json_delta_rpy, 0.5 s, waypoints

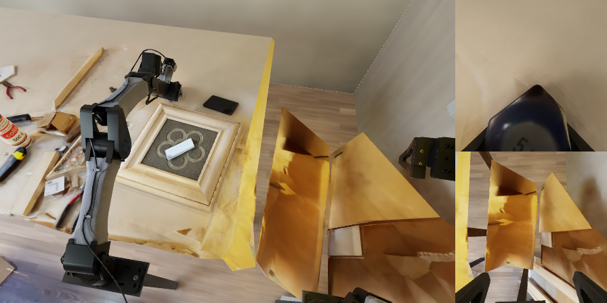R 269 -361 327, 49 -3 -87, -2 -100 2, 92. L 669 318 16, 63 -12 -77, -17 -99 1, 65. Camera -2 -16 715, 52 8 -85, 16 -99 0

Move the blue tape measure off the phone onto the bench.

{"right": {"position": {"x": 0.0, "y": 0.0, "z": 0.1}}, "left": {"position": {"x": 6.7, "y": 5.3, "z": 0.8}, "rotation": {"roll": 0.1, "pitch": -1.5, "yaw": 1.6}, "grip": 0.52}}
